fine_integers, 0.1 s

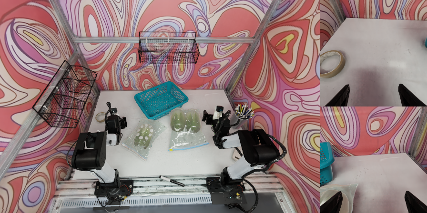R 406 -302 127, 99 -5 -16, -6 -100 -4, 90. L 400 340 69, 86 19 -48, 19 -98 -5, 72. Camera -141 67 862, 63 -2 -77, -3 -100 1
40604,-30171,12696,23856,-1089,20261,9001,40009,34041,6886,-25758,-2044,-15260,7156

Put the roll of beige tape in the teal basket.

40604,-30171,12696,23856,-1089,20261,9001,43789,40640,6353,-25887,-6306,-12119,4732
